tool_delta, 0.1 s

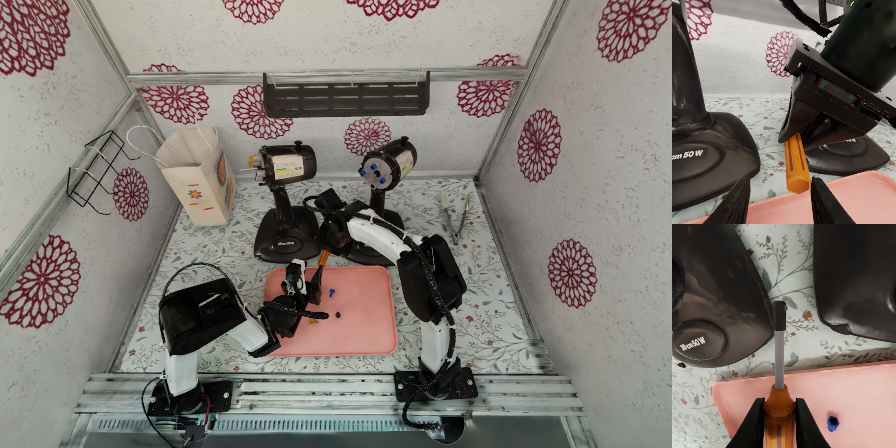R -46 791 520, -28 92 26, 89 35 -30, 20. L -89 783 447, 33 3 94, 94 -11 -33, 43. Camera 894, -2 79 61, 100 3 0

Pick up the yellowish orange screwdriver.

R506484493506501505480 L499500522499499500499
